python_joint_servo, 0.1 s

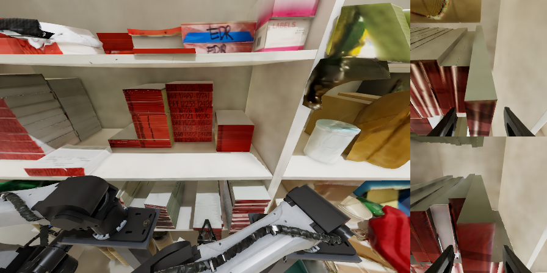R joints 112 189 92 -82 69 90, 79 -9 236, 100 2 -1, 1 -1 100, 56. L joints 102 179 78 -79 74 89, 120 437 284, 100 -7 0, 0 1 100, 56. Camera -138 -12 763, 87 4 -49, 5 -100 0
right.servo_j([1.963, 3.307, 1.609, -1.423, 1.205, 1.564])
right.gripper.move(0.056)
left.servo_j([1.781, 3.128, 1.369, -1.380, 1.285, 1.557])
left.gripper.move(0.056)

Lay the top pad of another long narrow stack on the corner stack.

right.servo_j([1.959, 3.308, 1.607, -1.432, 1.201, 1.568])
left.servo_j([1.781, 3.128, 1.368, -1.377, 1.285, 1.554])
